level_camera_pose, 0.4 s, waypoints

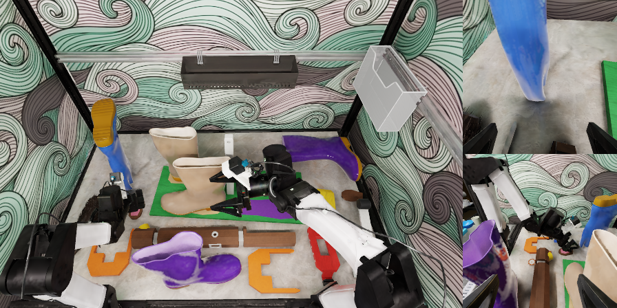R -52 596 365, -98 15 -9, -8 3 100, 84. L -397 824 505, -20 52 83, 98 5 21, 94. Camera 888, -1 77 64, 100 1 0
R487649341402515491492503600084 L401706376480552583598505521094

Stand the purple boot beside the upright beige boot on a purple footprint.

R490659322402513484484498599085
